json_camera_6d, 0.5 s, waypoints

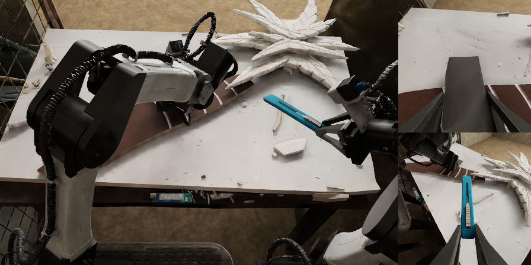R 248 -7 685, -62 -13 77, 66 -62 43, 23. L -63 -96 839, -34 -13 93, 93 -19 31, 71. Camera 692, 2 -54 -84
{"right": {"position": [0.248, -0.007, 0.685], "rotation": [-0.422, -0.778, -0.466, 0.661, -0.616, 0.429], "gripper": 0.023}, "left": {"position": [-0.063, -0.096, 0.839], "rotation": [-0.136, -0.973, -0.186, 0.931, -0.190, 0.311], "gripper": 0.071}}

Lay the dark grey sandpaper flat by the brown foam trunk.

{"right": {"position": [0.248, -0.007, 0.685], "rotation": [-0.422, -0.778, -0.466, 0.661, -0.616, 0.429], "gripper": 0.000}, "left": {"position": [-0.016, -0.091, 0.772], "rotation": [-0.082, -0.937, -0.340, 0.981, -0.136, 0.137], "gripper": 0.060}}
